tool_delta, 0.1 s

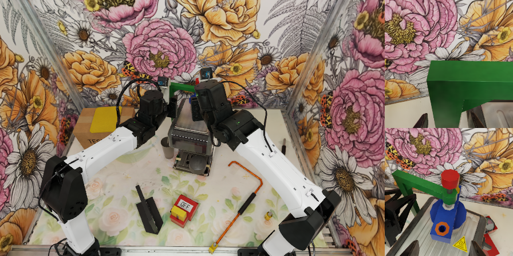R 33 479 513, -15 42 90, 99 0 16, 49. L -88 568 625, 26 25 93, 96 -1 -27, 41. Camera 883, 0 77 64, 100 1 0

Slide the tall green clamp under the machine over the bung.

R500500500500500500500 L494500508499498501501
